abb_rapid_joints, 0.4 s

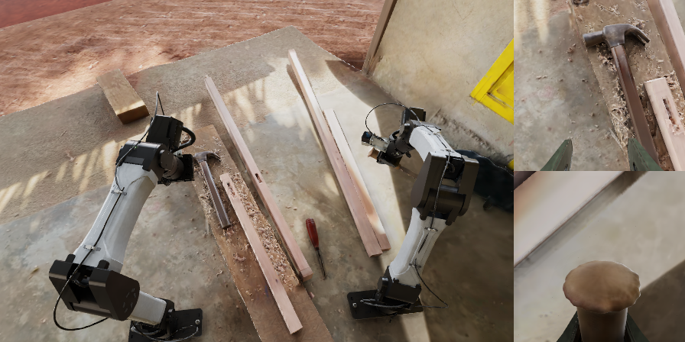R joints -20 123 98 -47 -9 -73, 465 -448 73, 34 5 -94, 77 -59 25, 31. L joints -16 89 92 -67 -7 -14, 355 233 253, 45 1 -89, 1 -100 -1, 49. Camera -95 42 892, 56 -3 -83, -9 -100 -3
T_ROB_R: MoveAbsJ [-20.0,123.2,97.5,-46.6,-9.3,-72.8], vmax, fine, tool0;
T_ROB_R: g_MoveTo 31.1;
T_ROB_L: MoveAbsJ [-15.6,89.3,92.4,-67.4,-7.3,-14.3], vmax, fine, tool0;
T_ROB_L: g_MoveTo 48.8;

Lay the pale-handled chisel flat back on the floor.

T_ROB_R: MoveAbsJ [-22.0,121.2,91.5,-43.1,-3.1,-79.7], vmax, fine, tool0;
T_ROB_R: g_MoveTo 21.1;
T_ROB_L: g_MoveTo 49.9;
